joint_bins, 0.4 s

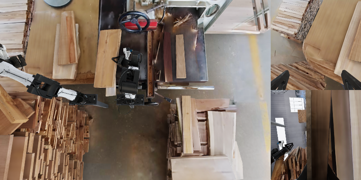R joints -8 91 24 21 -70 46, 288 -56 101, 36 90 -23, -8 -22 -97, 22. L joints 67 93 95 -61 18 41, 202 526 260, 47 34 -82, 39 -91 -15, 95. Camera -112 -217 1087, 17 0 -98, 1 -100 0

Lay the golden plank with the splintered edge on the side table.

128 128 128 129 128 129 0 128 128 128 128 128 128 255
